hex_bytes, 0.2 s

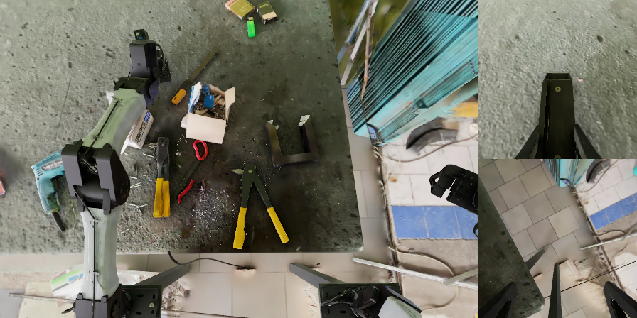R 460 542 100, 19 91 37, 89 0 -46, 92. L -269 706 531, -16 63 76, 98 1 19, 33. Camera 751, 0 96 29, 100 0 0

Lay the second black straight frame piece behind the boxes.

8008008008008008000867D080183E80280A7FAFFF
